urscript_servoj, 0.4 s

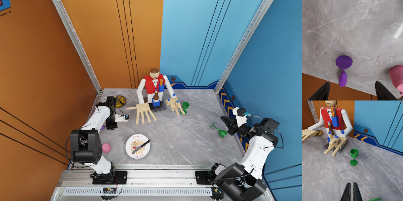R joints -48 59 55 -54 -71 -60, 255 -349 279, 81 52 -27, 54 -84 2, 5. L joints 0 91 69 -60 -9 76, 310 334 111, 12 16 -98, -96 -24 -16, 68. Camera -123 55 885, 64 1 -77, 0 -100 -1
servoj([-0.8360, 1.0356, 0.9608, -0.9478, -1.2479, -1.0391]) # right
rq_move(241) # right
servoj([0.0007, 1.5967, 1.2119, -1.0520, -0.1592, 1.3286]) # left
rq_move(70) # left

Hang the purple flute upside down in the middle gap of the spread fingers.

servoj([-0.8292, 1.0285, 0.9654, -0.9902, -1.2924, -1.0520]) # right
servoj([-0.0738, 1.7237, 1.2310, -0.9952, -0.3723, 1.3449]) # left
rq_move(68) # left
